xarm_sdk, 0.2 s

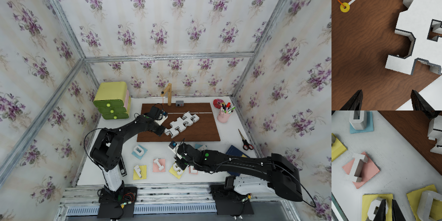R 167 -18 100, 40 49 -77, 77 -64 0, 7. L 370 81 80, 37 -26 -89, -64 -77 -4, 67. Camera -124 35 866, 64 0 -77, -2 -100 -2
right.set_servo_cartesian([166.7, -18.4, 100.3, -179.8, -39.2, 50.1])
right.set_gripper_position(65)
left.set_servo_cartesian([369.9, 81.0, 79.9, -177.5, -26.5, -40.6])
left.set_gripper_position(591)

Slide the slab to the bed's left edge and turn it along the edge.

right.set_servo_cartesian([167.7, -16.5, 103.3, -179.6, -39.7, 50.0])
right.set_gripper_position(68)
left.set_servo_cartesian([373.5, 61.5, 80.7, -179.9, -27.2, -47.5])
left.set_gripper_position(601)
